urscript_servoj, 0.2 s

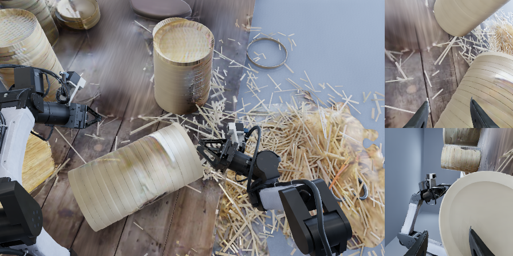R joints 26 123 54 79 -49 94, 384 18 164, 25 96 12, 9 10 -99, 49. L joints 19 100 92 -62 38 18, 401 340 209, 46 -48 -74, -22 -87 43, 50. Camera -26 -19 954, 51 8 -86, 16 -99 0
servoj([0.4496, 2.1551, 0.9380, 1.3814, -0.8514, 1.6397]) # right
rq_move(118) # right
servoj([0.3327, 1.7446, 1.6130, -1.0836, 0.6637, 0.3142]) # left
rq_move(117) # left

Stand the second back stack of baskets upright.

servoj([0.5025, 2.1791, 0.9875, 1.3678, -0.7795, 1.6363]) # right
rq_move(116) # right
rq_move(116) # left
